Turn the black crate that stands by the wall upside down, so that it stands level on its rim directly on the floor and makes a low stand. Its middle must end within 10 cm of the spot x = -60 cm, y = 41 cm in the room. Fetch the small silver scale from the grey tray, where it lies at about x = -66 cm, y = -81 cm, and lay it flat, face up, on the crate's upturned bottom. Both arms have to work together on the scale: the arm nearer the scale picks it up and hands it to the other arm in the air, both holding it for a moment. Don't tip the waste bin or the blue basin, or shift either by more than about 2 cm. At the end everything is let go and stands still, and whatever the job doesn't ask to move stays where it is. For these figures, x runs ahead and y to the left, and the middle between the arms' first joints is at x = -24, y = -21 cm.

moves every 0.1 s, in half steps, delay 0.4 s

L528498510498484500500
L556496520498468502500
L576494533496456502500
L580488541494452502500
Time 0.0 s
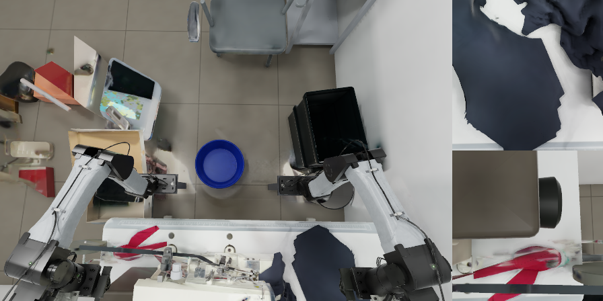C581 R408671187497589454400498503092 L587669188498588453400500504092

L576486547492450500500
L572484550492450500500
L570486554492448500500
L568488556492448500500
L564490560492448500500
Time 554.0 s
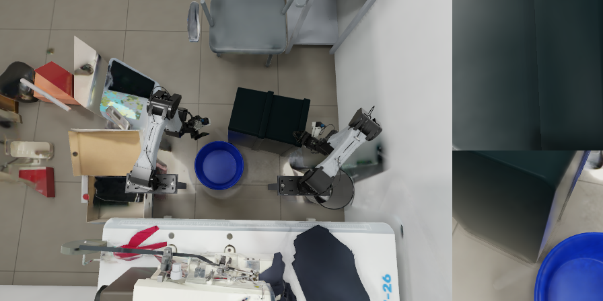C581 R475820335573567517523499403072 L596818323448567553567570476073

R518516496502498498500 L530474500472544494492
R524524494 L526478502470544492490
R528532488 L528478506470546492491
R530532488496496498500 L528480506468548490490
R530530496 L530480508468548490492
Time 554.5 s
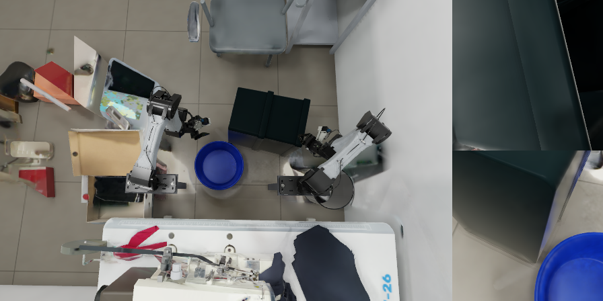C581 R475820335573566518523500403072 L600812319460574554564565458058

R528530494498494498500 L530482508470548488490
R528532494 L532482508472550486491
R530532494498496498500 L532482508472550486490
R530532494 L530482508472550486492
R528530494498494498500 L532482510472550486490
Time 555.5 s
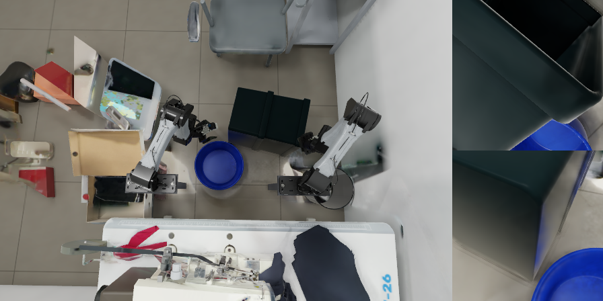C581 R485829332576562520525501403072 L595808315481593532530536412024

R520522500 L536490526488538480500
R510516500 L536492532492534480500
R506510502 L532494530492532482500
R506504504 L528496528490530482500
R506504504 L526498524490530482495
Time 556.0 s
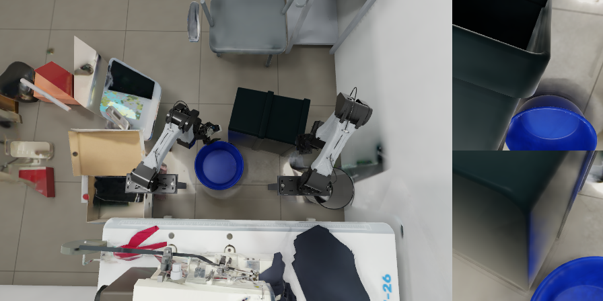C581 R490834330577561521526500403072 L592809310488599511505512401010

R504504500 L524500522490530484495
R502504500 L522504518488530484495
L522502516492522484500
L522502514496514484500
L522500508498508486500
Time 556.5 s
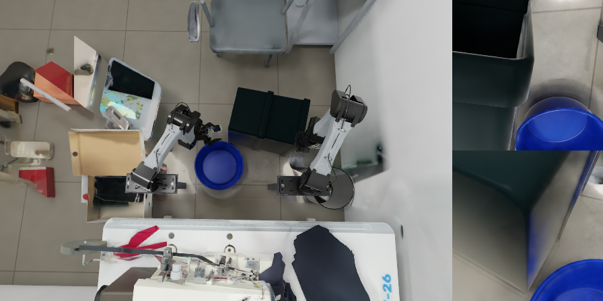C581 R491835331576561522528499404072 L592810311492600503487501401002

L522500506498504488505
L522500506498500488500
L522500506498498488500
L520500506500498490500
L514500504500498492500
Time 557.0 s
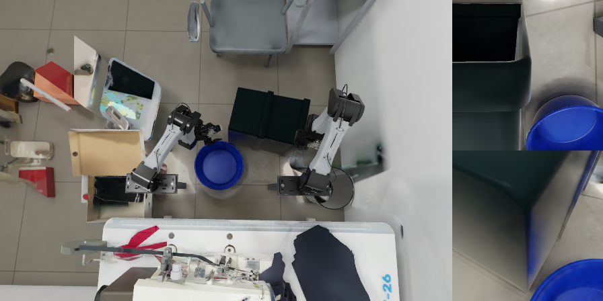C581 R491836331576561522528500404072 L592811312494600499476498403000

L508500502
L504500502
hold
hold
hold
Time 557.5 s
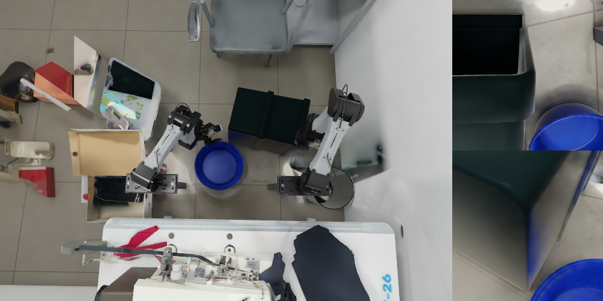C581 R491836331576561522528500404072 L594811313498600498476498403000

R518502506500496498495 L506508520504500516500
R536504510500490496495 L512518540508500532500
R548506514498484494490 L508526538510500530500
R546512514496480494490 L500528520508498522500
R534516518494482498491 L486524498502496514500
R526518520494486500495 L486522494500498510500
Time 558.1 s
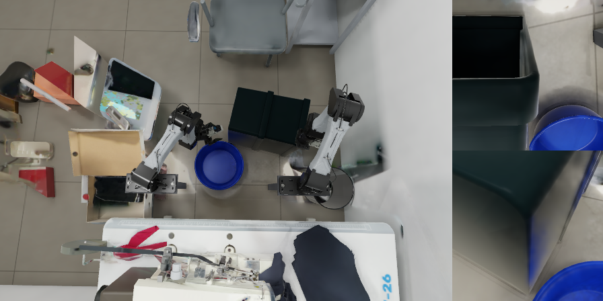C581 R493835331577560523528501404069 L595812315497600498476497403000

R520514522494490502500 L492518498502500508500
R518510518496492502500 L494516500502500506500
R510508510496494502500 L494510498502500506500
R506508506496496502500 L496510504
R504510506496496502500 L498510508506500504500
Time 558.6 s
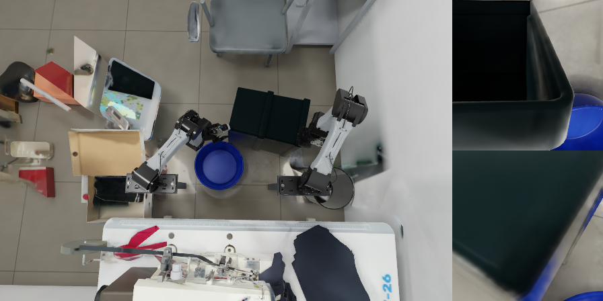C581 R502837334578557528533501406055 L597816318488599500476497403000

R506508506 L496510510506500504500
R506506504 L494512506506500504500
R506502504 L496512506506500504500
R508498504500500500500 L496512506506500504500
R510494506 L496512506506500504500
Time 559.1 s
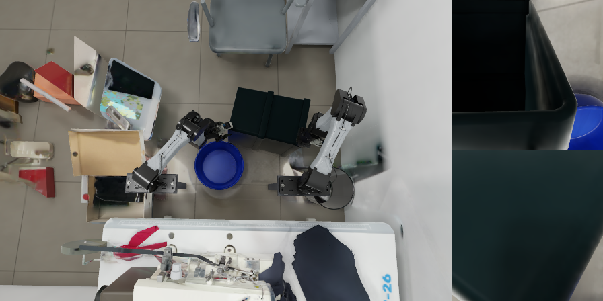C581 R506837337577556529535500406055 L596819318487599500477497403000

R510494506 L496512506506500504500
R510494504 L496512506506500504500
R510494504 L496512506506500504500
R510494504 L496512506506500504500
R510494504 L496512506506500504500
R510494504 L496512506506500504500
R510494504 L496512506506500504500
R510492504 L496512506506500504500
R510492504 L496510506506500504500
R508492504 L496512506506500504500
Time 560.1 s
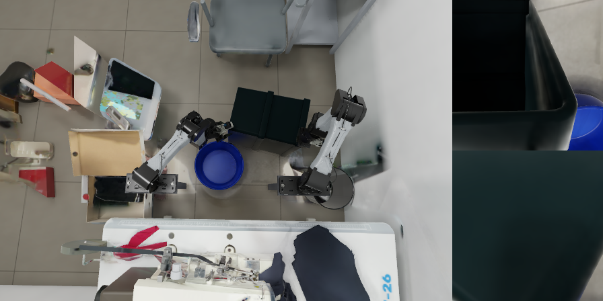C581 R507838337576557530536500407055 L596819318487599500477497403000

R508492504 L496512506506500504500
R508492502 L496512506506500504500
R508492502 L496512506506500504500
R508492504 L496512506506500504500
R508492502 L496510506506502504500
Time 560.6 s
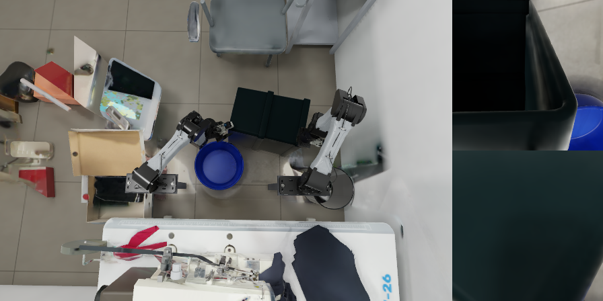C581 R507838337576558530537500407055 L596819318487599500477497403000

R512488502 L498514502504500504508
R518486500502504496500 L498518498
R522484498502506494500 L500520496
R520484498502506494500 L498520496
R520484498502506496500 L498520496
R520484498504506496495 L498520496
R520484498504506496495 L498520496
R520484496502506496495 L496520496
R522484496502506494495 L496520496
R520484494502508494495 L496520496
R520484492502508494495 L496520496
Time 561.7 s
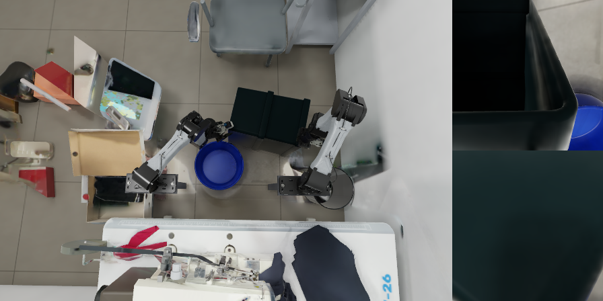C581 R507838338576558531538500407052 L596819318486599500477497403000

R522484492502508494495 L496518496
R520484492502508494495 L496520496
R520484494502508494508 L496520496
R520486492502508494500 L496520496
R522484494502508494500 L496518496
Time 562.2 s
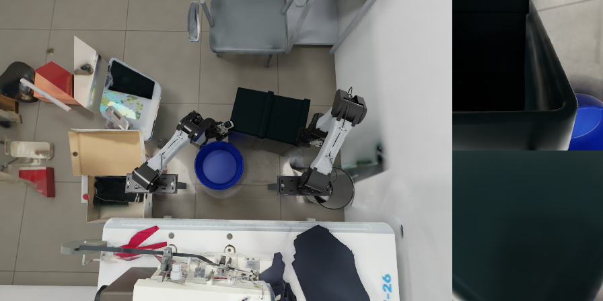C581 R506838338575558531538500408048 L597819317486599500477497403000

R522484494502508494500 L496520496
R520484492502508494500 L496520496
R520484492502508494500 L496518496
R522484494502508494500 L496518496
R522484492502508494500 L496518496
R520484492502508494500 L496520496
R520486492502508494500 L496518496
R520484492502508494500 L496518496
R522484494502508494500 L496520496
R522484492502508494500 L496520496
R522484492502508494500 L496518496
R520484494502508494500 L496518496
R532474496504510490500 L498520500
R542464502506514486500 L498520502504500506500
R556446504510518482500 L496518502504500508500
R570430508514522476500 L496518502504500510500
R580418511516524474500 L494518502504500510500
R590404515520528470500 L492518502506500512500
R590400517522528468500 L490518502506500514500
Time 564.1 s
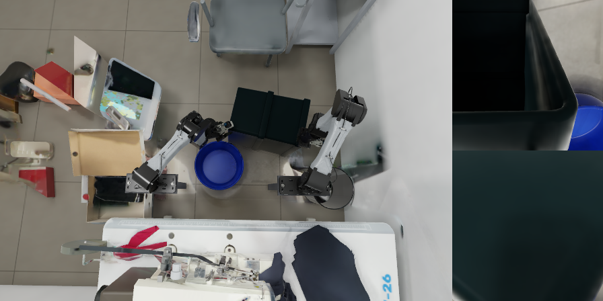C581 R506838338575558531538500408048 L597819317486599500477497403000

R592396521522528468500 L488516504506500514500
R590396521522526470500 L488514506506500514500
R592394521522526470500 L490514506506500512500
R596392519522526470500 L494514504506500512500
R594392519522526470500 L492514504506498510500
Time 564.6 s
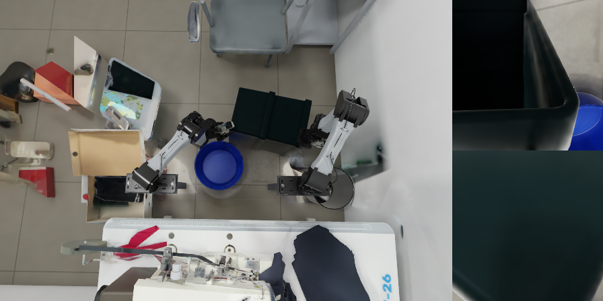C581 R508837337577556531537500407047 L598819317484599500476496403000

R596390519522526470500 L494514502506498510500
R594390519522526470500 L494514502504500508500
R592392519522526472500 L492514502504500508500
R594390517522526472500 L494514502504500508500
R594390517524526472500 L494514502504500506500
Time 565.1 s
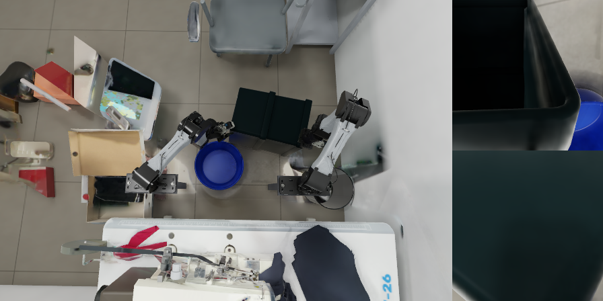C581 R509837337577556531537500407047 L598819317482598501476497403000

R594390519524526472500 L494514500504500506500
R592390519524528472500 L492514500502500506500
R592390519522528472500 L492514500502500506500
R592390521524528472500 L492514500504500506500
R592390519524528472500 L492514500504500506500
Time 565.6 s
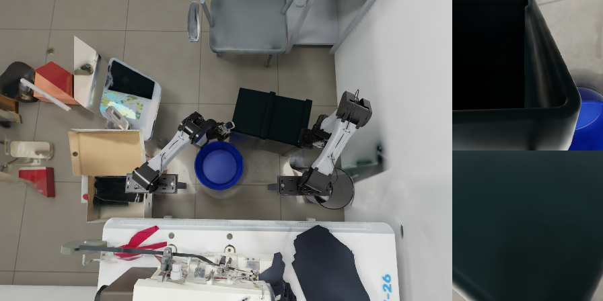C581 R509837337577556531538500407047 L599819317481598502477497403000

R592390519524528472500 L492514500504500506500
R592390521524528472500 L492514500502500506500
R592390521524528472500 L492514500504500506500
R592390521524528472500 L492514500504500506500
R592390521524528472500 L492514500504500506500
R592390521524528472500 L492514500504500506500
R592390521524528472500 L492514500504500506500
R500500500500500500500 L500500500500500500500
hold
R506494502
R506494502
R514486502504504496500 L500506500500502496500
R522480500504506494500 L500512500500502490500
R534468504508510490500 L498516500498502488500
R546454506510514484500 L498520498498502484500
R560436510514518480500 L498520498500502486500
R576416515518522474500 L496520498500502488500
R586402517522526470500 L496520498500504492500
R598386521526530466500 L496520498500504494500
R596388519526530466500 L496520498
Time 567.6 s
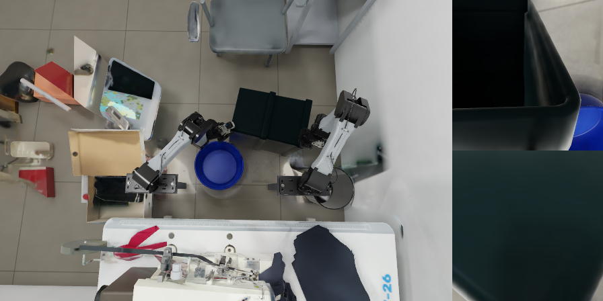C581 R509837337577556531538500407047 L599819317486599500477497403000

R594390521524528466500 L496520498
R500500500500500500500 L500500500500500500500
R500500500 L500500500500500500500
R506494502
R508488504504502496500
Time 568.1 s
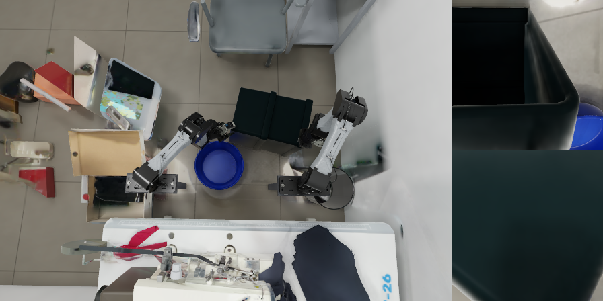C581 R510836337578555531538500407047 L600820317491600499477497403000

R508488504504502496500
R514482504506504494500 L502504500500502494500
R518478504506506492500 L502504502500502490500
R522474506508506492500 L504506500498504486500
R526470506508508490500 L504508502498506486500
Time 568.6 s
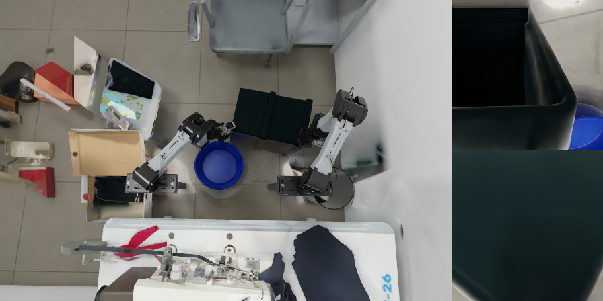C581 R510836336577556531538499407046 L600819317491600499477497403000

R526470506508508490500 L504508500500506488500
R526470506508508490500 L506510500500506486500
R526470506508508490500 L506512500500506482500
R526472506508508490500 L506514500500506484500
R524472506508508490500 L504514498500506486500
R524472506508508490500 L504516498502506492500
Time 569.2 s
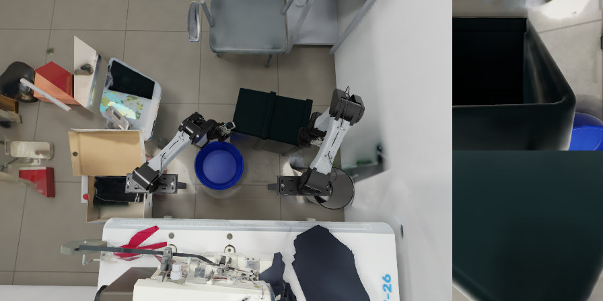C581 R510836336577555531538499407046 L600820317498600497477496403000

R524472506508508492500 L504516498502506494500
R524474506508508492500 L504516498502506496500
R524472506508508492500 L504516500502506496500
R524472506508508492500 L504516498502506496500
R524472506508508492500 L504516500502506496500
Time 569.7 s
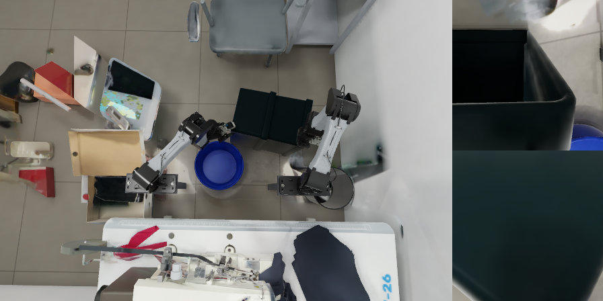C581 R510836336577555531538499407046 L600820317505600496477497403000

R522474506508508492500 L504516500502506496500
R522474506508506492500 L504516500502506496500
R522474506508506492500 L504516500504506498500
R522476506508506492500 L504516498504506498500
R520476506508506492500 L504516498502506498500
R520476506508506492500 L502516498
R520476506508506492500 L502516500502506498500
R520478506506506492500 L502516500
R520478506506506492500 L502516500
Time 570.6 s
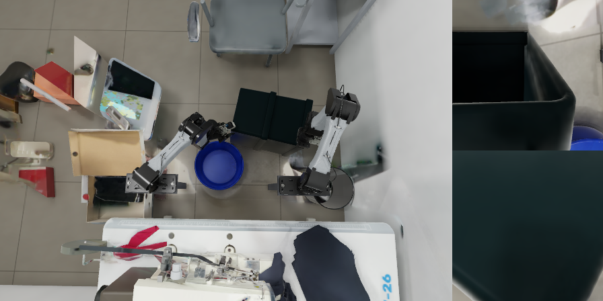C581 R510836336578555531538499407046 L600820317506600496477497403000

R520476506506506492500 L502516500
R520478506506506492500 L502516500
R520478506506506492500 L502516500
R520476506506506492500 L502516500
R520476506506506492500 L502516500
R540454510512512486500 L504516500
R560432512518518478500 L506516500
R560430512516518478500 L506516500
R572414516520522474500 L502516502
R582400521522524470500 L498516502504504504500
R586394525524524470500 L494516502504504506500
R588390527524524470500 L490516504506504508500
R586396527522522474500 L488516504506504512500
R586396525522522476500 L490518502506504514500
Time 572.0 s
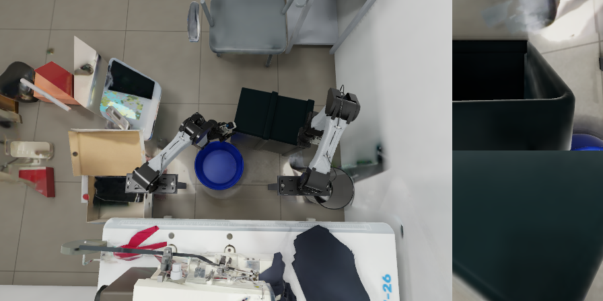C581 R512834336580552531536500407046 L602820317510599495477497403000

R586396523522520476500 L490518502506504514500
R588396521522520478500 L490518502506502516500
R586398519520518478500 L490516502506502516500
R582402517518516480500 L488518504506500518500
R576410513516516482500 L486518504508500518500
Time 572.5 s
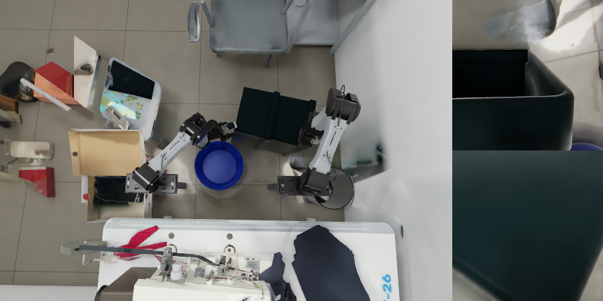C581 R515830336583547530534501406046 L604819316514599494476497403000

R570416510516514486500 L482518504508498520500
R566420508514514486500 L480518504508498520500
R566422506514512488500 L478518504508498520500
R564424504512512488500 L478518504508498520500
R564426502512512488500 L480518504508498520500
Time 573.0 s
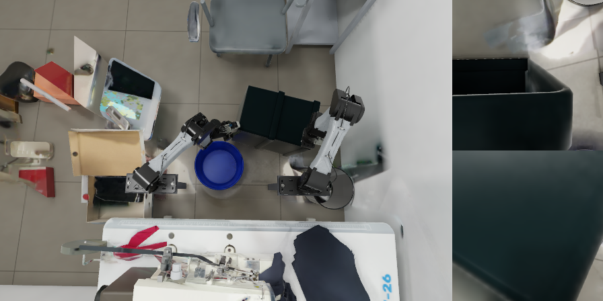C581 R519826336585543530531504405046 L609819315516598493473498404000

R562428502512512488500 L480518504506498520500
R560430500512510490500 L480518504506498520500
R558434498510510490500 L480518504506498518500
R556436498510510490500 L480518504508498518500
R554438498510510490500 L480518502506498518500
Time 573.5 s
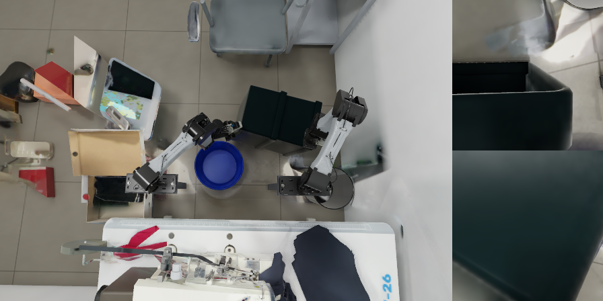C581 R522823336585543530531505405046 L611819315517598493473498404000

R554440498508510492500 L480518502506498518500
R554442496508508492500 L482518502506498518500
R552442496508508492500 L482518500506498518500
R550444496508508492500 L482520500506498516500
R548448496506508494500 L482520500506498516500
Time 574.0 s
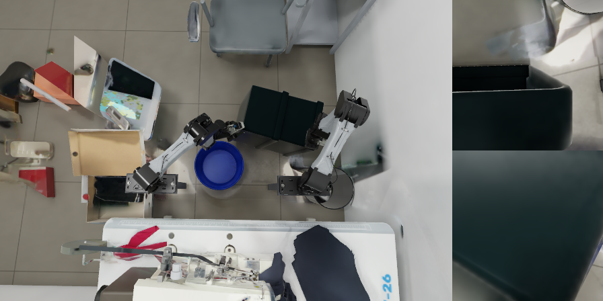C581 R524821335585543531531506405046 L614819315517598493473498404000

R548450496506508494500 L482520498506498516500
R546450496506508494500 L482520498506498516500
R546452496506506494500 L484520498506498516500
R544454496506506496500 L484520498506498516500
R542456496504506496500 L484520496506498516500
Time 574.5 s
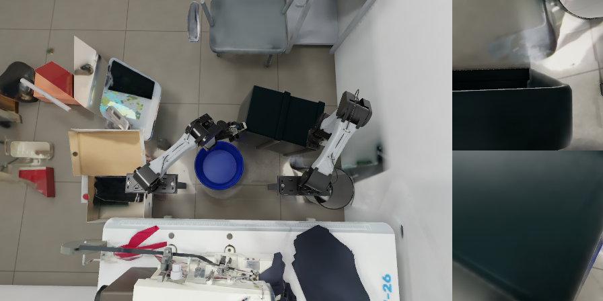C581 R527820334585543531531508405046 L616819314518598493474498404000

R540458496504504496500 L484520496504498514500
R538460496504504496500 L484520496504498514500
R536462496 L484522496504498512500
R536464498504504498500 L486522494504500512500
R534466498 L486522492504500512500
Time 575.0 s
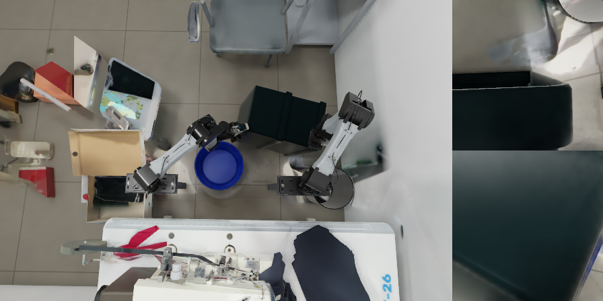C581 R529818333585543531531509405046 L618819314518598494474499404000

R534466498504502500500 L488522492504500512500
R532468498 L488522492504500512500
R530470498 L488522492504498512500
R528472498502500500500 L486522492504498512500
R524476500 L486522492502498512500
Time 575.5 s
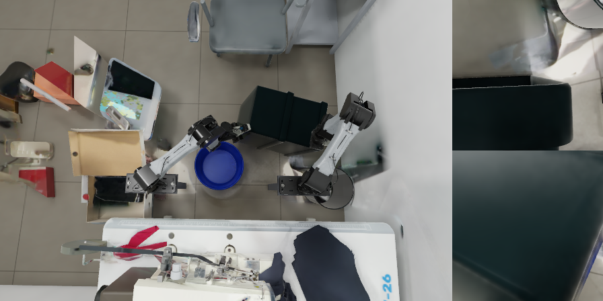C581 R532816332585543531530510405046 L621819314520598493474499403000

R524476500502498502500 L488522492502500510500
R522478500 L488522492502500510500
R520480500502498504500 L488524492504500512500
R520482500 L488524490504500512500
R518482502 L488524492504498512500
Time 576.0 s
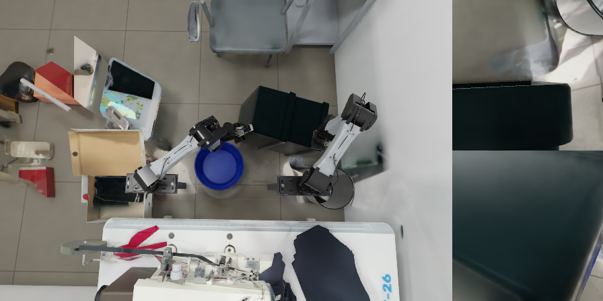C581 R534814331584543532530511405046 L623820314522597493474499403000

R518484502502496504500 L488524492504498512500
R516486502502496504500 L488524492504498510500
R514488502502496504500 L490524492502498510500
R512490502502496506500 L488524492502498510500
R510492502502496506500 L490524492504500510500
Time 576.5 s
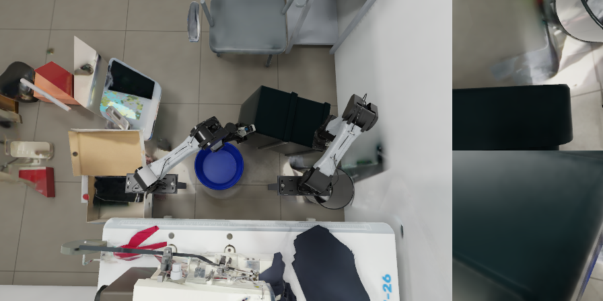C581 R537813331584543532530512405046 L625820313524597493474499403000

R508492504500494506500 L490526490504500510500
R508494504502494506500 L490526490504500510500
R508496504502494508500 L492526490502500510500
R504498504500494508500 L490526490502500510500
R500500506500494506500 L486526490502500512500
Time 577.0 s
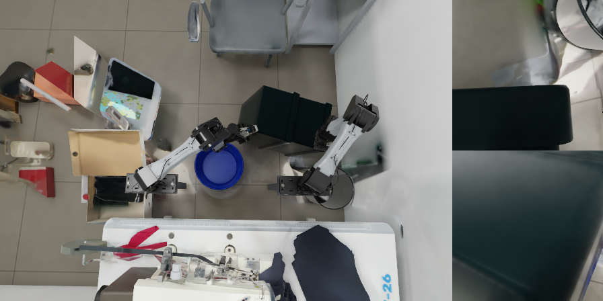C581 R539811330584543533530514406046 L628820313527596492474499403000

R496504508500494506500 L480524490504498514500
R492506508500494506500 L478524492504498514500
R492506508500494506500 L476524490504500514500
R492506510500494506500 L476524490504500514500
R492506508500494506500 L476524490504500514500
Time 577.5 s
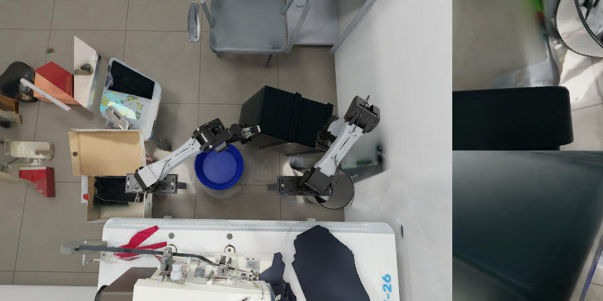C581 R542810329583544534530515406046 L630821313529595492474500403000

R492506508500494506500 L476524490504500514500
R492506508500494506500 L476524490504500514500
R492506510500494506500 L476524490504500514500
R492506508500494506500 L476524490504500514500
R492506508500494506500 L476524490504500514500
R492506508500494506500 L476524490504500514500
R492506508500494506500 L476524490504500514500
R492506508500494506500 L476524490504500514500
R502502504502500500500 L482524494504498516500
R512498498504506494500 L488522498504496518500
R512498498504506494500 L488522500504496518500
R512502500504506496514 L486522498504496518500
R506510504504504498509 L482522498506498520500
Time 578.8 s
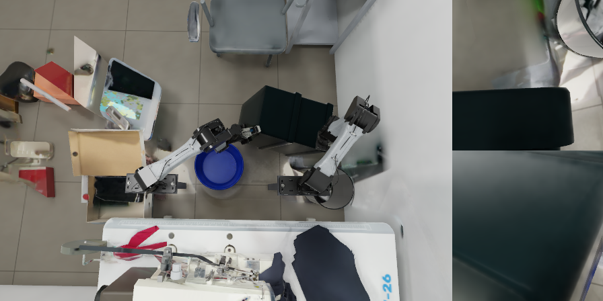C581 R542810329583544534531515406046 L630821313529595492475500403000

R500520514504500498513 L482522498506498520500
R496526520504496500508 L478520500508498520500
R488532520502494502505 L476520502508498520500
R482542520500494506509 L472520500506498518500
R480548520500494506509 L472518500506498518500
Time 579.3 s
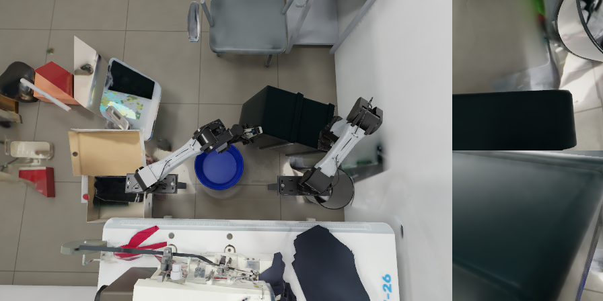C581 R545808327586541530527515405058 L633821313528596492475499403000

R480550520500492508500 L470518500506498518500
R474552518498492510500 L470518500506498518500
R470554514496492510500 L468518500506498518500
R470554512496492510500 L466518500504496518500
R468556510496492510500 L466518498504496518500
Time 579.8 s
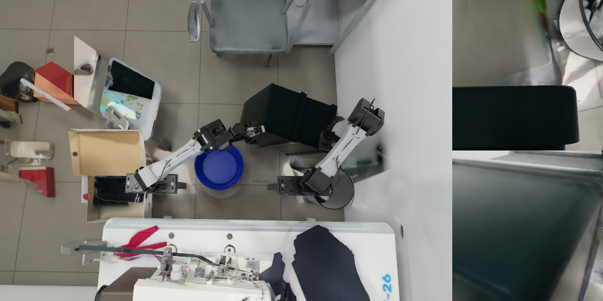C581 R549806329588537529525516404073 L635822313527596493475500403000

R466556510496492512500 L466518498504496518500
R464556508496492512500 L466518500506496516500
R464556508496492512500 L466516500506498516500
R464558508494492512500 L464516498504498516500
R464558508494492512500 L464518496504498518500
